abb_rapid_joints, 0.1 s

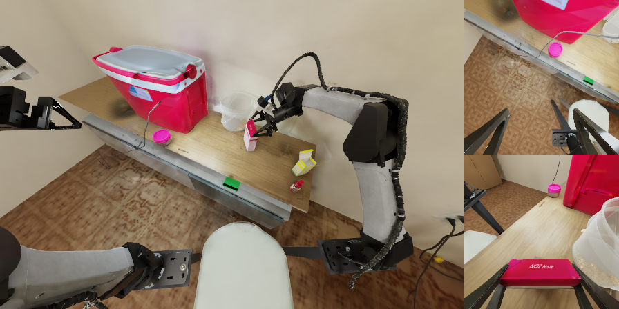R joints 15 141 124 -57 -60 -71, 463 -34 119, -10 87 -49, 99 10 -2, 85. L joints 40 90 109 -87 18 36, 281 476 306, 48 0 -88, 0 -100 0, 93. Camera 38 92 511, 58 -5 -81, -5 -100 3
T_ROB_R: MoveAbsJ [15.3,140.8,123.7,-57.4,-59.6,-70.8], vmax, fine, tool0;
T_ROB_R: g_MoveTo 85.5;
T_ROB_L: MoveAbsJ [40.1,90.1,109.5,-86.6,18.1,36.1], vmax, fine, tool0;
T_ROB_L: g_MoveTo 93.2;

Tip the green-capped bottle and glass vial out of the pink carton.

T_ROB_R: MoveAbsJ [15.5,139.5,123.1,-57.1,-59.3,-70.9], vmax, fine, tool0;
T_ROB_R: g_MoveTo 80.5;
